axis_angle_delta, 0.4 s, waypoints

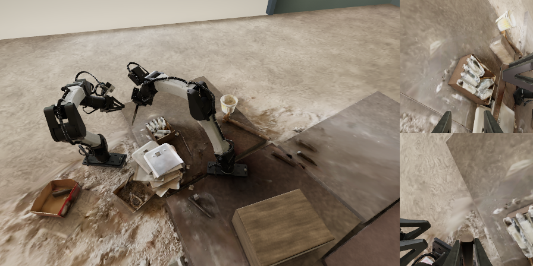R 239 169 201, 25 54 -80, 18 -84 -51, 14. L 215 257 190, 42 -71 -56, -29 -69 66, 33. Camera -529 -233 887, 65 6 -75, 10 -99 0

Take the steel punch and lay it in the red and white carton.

right position: 0.0 0.0 0.0; gripper: 0.0
left position: -2.6 -4.3 1.1; rotation: -0.63 -0.02 -0.78 11.5; gripper: 3.4
